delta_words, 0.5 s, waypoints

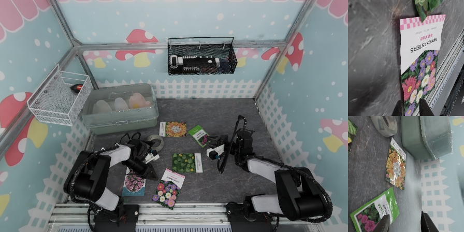R 186 751 434, -78 33 53, -5 -88 47, 33. L -97 837 268, 68 67 -29, 61 -74 -28, 17. Camera 881, 0 78 63, 100 0 0

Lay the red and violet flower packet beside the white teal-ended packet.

R right 0 tipaway 0 open 1 L right 5 down 35 near 9 tipnear 1 ccw 1 close 2
